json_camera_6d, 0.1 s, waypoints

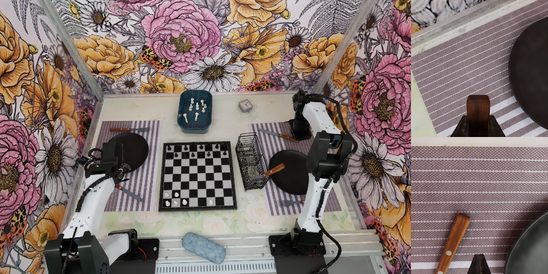R 416 8 1019, 22 53 82, 8 83 -55, 0. L -377 161 857, -51 25 83, 42 -77 49, 17. Camera 927, 0 -53 -85
{"right": {"position": [0.416, 0.008, 1.019], "rotation": [0.973, -0.182, -0.141, 0.075, 0.830, -0.553], "gripper": 0.000}, "left": {"position": [-0.377, 0.161, 0.857], "rotation": [-0.755, -0.590, -0.287, 0.416, -0.769, 0.486], "gripper": 0.017}}

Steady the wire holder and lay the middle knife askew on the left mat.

{"right": {"position": [0.416, 0.008, 1.019], "rotation": [0.973, -0.186, -0.139, 0.081, 0.832, -0.549], "gripper": 0.000}, "left": {"position": [-0.377, 0.174, 0.876], "rotation": [-0.758, -0.586, -0.288, 0.407, -0.769, 0.493], "gripper": 0.013}}
